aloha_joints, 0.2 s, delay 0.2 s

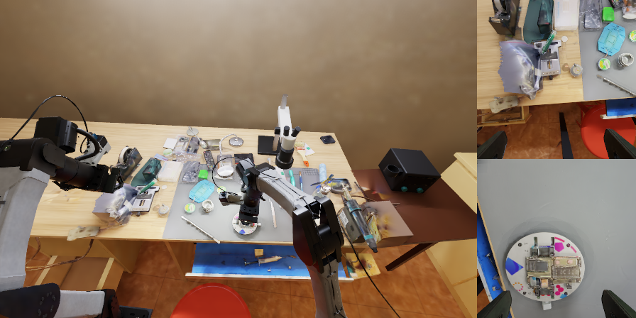R joints 32 126 105 -65 -6 -56, 367 -58 64, 1 14 -99, 100 -3 1, 86. L joints 13 78 99 -85 6 12, 276 358 304, 45 0 -89, 0 -100 0, 92. Camera -73 -43 798, 70 4 -71, 9 -100 3
[0.228, 1.359, 1.727, -1.478, 0.101, 0.203, 1.00, 0.562, 2.197, 1.841, -1.136, -0.109, -0.977, 0.93]

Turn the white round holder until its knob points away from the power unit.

[0.228, 1.359, 1.727, -1.478, 0.101, 0.203, 1.00, 0.568, 2.225, 1.755, -1.028, -0.113, -0.967, 0.94]
